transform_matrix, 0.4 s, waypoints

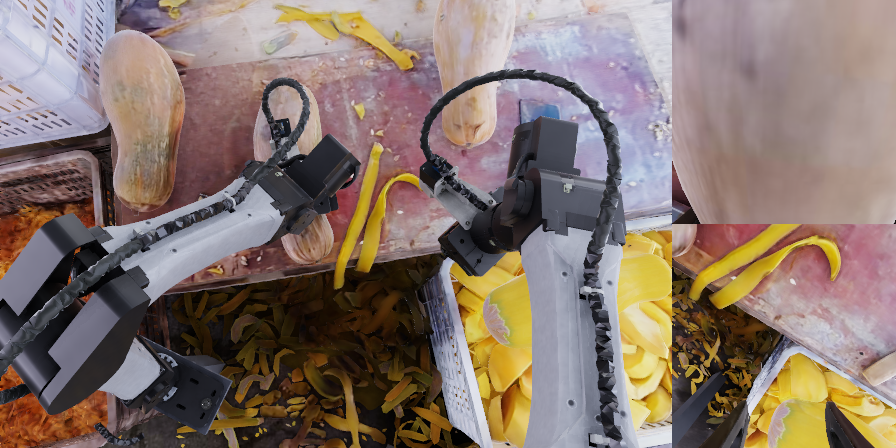R 363 -107 465, 7 18 -98, 92 -40 -1, 55. L 354 158 366, 36 26 -90, 59 -81 1, 84. Camera 154 -5 1078, 24 10 -96, 42 -91 1
right matrix: 0.393 0.917 0.067 0.363 0.900 -0.398 0.177 -0.107 0.189 -0.009 -0.982 0.465; gripper: 0.055
left matrix: 0.723 0.589 0.361 0.354 0.530 -0.808 0.257 0.158 0.443 0.006 -0.897 0.366; gripper: 0.084

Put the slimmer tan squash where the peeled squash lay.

right gripper: 0.056
left matrix: 0.718 0.597 0.358 0.352 0.537 -0.803 0.260 0.159 0.443 0.006 -0.897 0.368; gripper: 0.093
